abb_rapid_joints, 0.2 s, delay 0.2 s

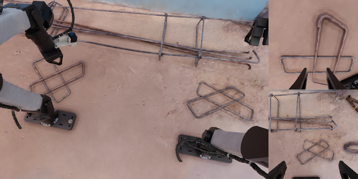R joints -13 78 100 -85 -6 -12, 275 -356 327, 48 0 -88, 1 -100 0, 93. L joints 7 83 56 -64 0 51, 229 338 90, 0 0 -100, -69 -72 1, 37. Camera -100 -58 713, 38 7 -92, 19 -98 0
T_ROB_R: MoveAbsJ [-13.3,77.5,100.1,-84.9,-6.3,-12.2], vmax, fine, tool0;
T_ROB_R: g_MoveTo 93.2;
T_ROB_L: MoveAbsJ [7.2,82.5,56.0,-63.6,0.4,50.7], vmax, fine, tool0;
T_ROB_L: g_MoveTo 36.7;

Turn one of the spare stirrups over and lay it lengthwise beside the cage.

T_ROB_L: MoveAbsJ [6.4,84.2,54.2,-60.7,-0.3,56.4], vmax, fine, tool0;
T_ROB_L: g_MoveTo 35.9;
